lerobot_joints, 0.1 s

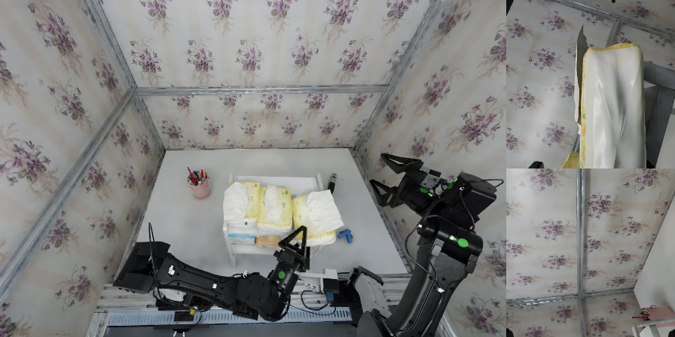R joints -34 47 79 -50 -52 76, 224 -295 439, 93 33 -18, -17 -5 -98, 93. L joints -103 82 50 56 -67 96, 73 -72 358, 82 -55 17, -2 -32 -95, 56. Camera -131 69 876, 64 -2 -77, -2 -100 1
{"right_j1.pos": -33.5, "right_j2.pos": 47.3, "right_j3.pos": 79.0, "right_j4.pos": -50.0, "right_j5.pos": -51.7, "right_j6.pos": 76.0, "right_grip.pos": 99, "left_j1.pos": -102.5, "left_j2.pos": 82.3, "left_j3.pos": 50.3, "left_j4.pos": 56.0, "left_j5.pos": -66.6, "left_j6.pos": 95.7, "left_grip.pos": 60}

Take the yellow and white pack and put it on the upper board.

{"right_j1.pos": -33.5, "right_j2.pos": 47.3, "right_j3.pos": 79.0, "right_j4.pos": -50.0, "right_j5.pos": -51.7, "right_j6.pos": 76.0, "right_grip.pos": 100, "left_j1.pos": -102.5, "left_j2.pos": 83.8, "left_j3.pos": 50.0, "left_j4.pos": 55.9, "left_j5.pos": -67.6, "left_j6.pos": 96.6, "left_grip.pos": 63}
